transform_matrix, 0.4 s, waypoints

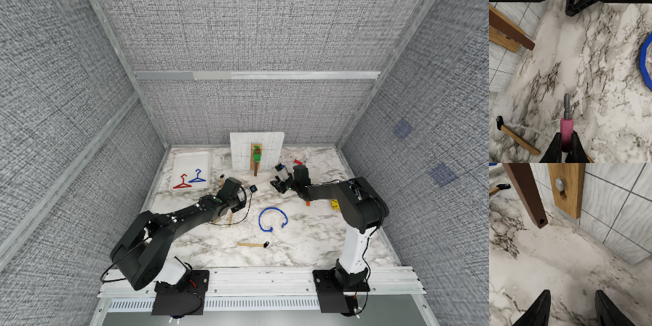R 449 -100 39, 58 60 -55, 71 -70 0, 45. L 324 81 85, 55 -36 -75, -81 -46 -37, 11. Camera -57 67 796, 64 0 -77, 0 -100 0
right matrix: 0.389 0.714 0.582 0.449 0.394 -0.700 0.596 -0.100 0.833 -0.003 -0.554 0.039; gripper: 0.045
left matrix: 0.212 -0.806 0.553 0.324 -0.811 -0.460 -0.361 0.081 0.545 -0.372 -0.751 0.085; gripper: 0.011

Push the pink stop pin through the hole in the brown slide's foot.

right matrix: 0.391 0.718 0.576 0.448 0.398 -0.696 0.597 -0.099 0.830 -0.004 -0.558 0.038
left matrix: -0.226 -0.743 0.630 0.430 -0.877 -0.126 -0.464 0.093 0.424 -0.657 -0.623 0.071; gripper: 0.000
